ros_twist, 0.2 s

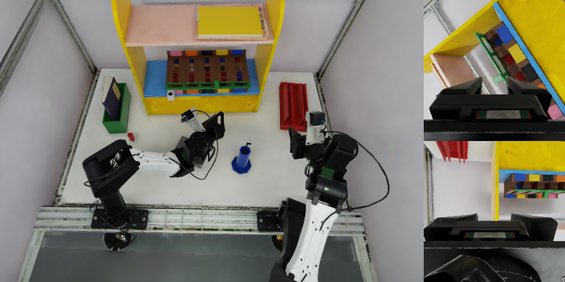R 216 -300 310, 93 17 -33, -17 98 0, 50. L 326 -50 218, 93 -38 -2, 20 54 -82, 36. Camera -198 -24 969, 49 -1 -87, 1 -100 1

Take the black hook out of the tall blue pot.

right_twist: {linear: {x: 0.000, y: 0.000, z: 0.000}, angular: {x: 0.00, y: 0.00, z: 0.00}}
right_gripper: {position: 0.050}
left_twist: {linear: {x: -0.061, y: -0.014, z: -0.030}, angular: {x: 0.46, y: -0.33, z: -0.43}}
left_gripper: {position: 0.036}
